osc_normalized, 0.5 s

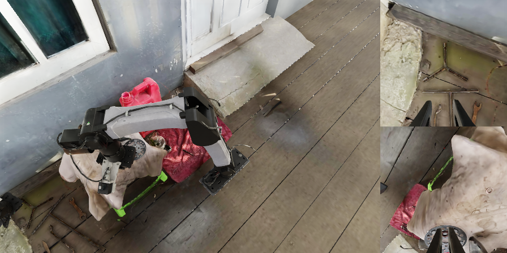R 215 -12 363, 1 1 -100, 77 64 1, 10. L 448 408 181, 45 17 -88, 35 -94 -1, 29. Camera -120 -17 1014, 39 -34 -85, -66 -75 -1

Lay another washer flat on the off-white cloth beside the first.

[0.139, 0.265, -0.142, 0.012, 0.009, 0.106, 0.91, 0.000, 0.000, 0.000, 0.000, 0.000, 0.000, 0.35]
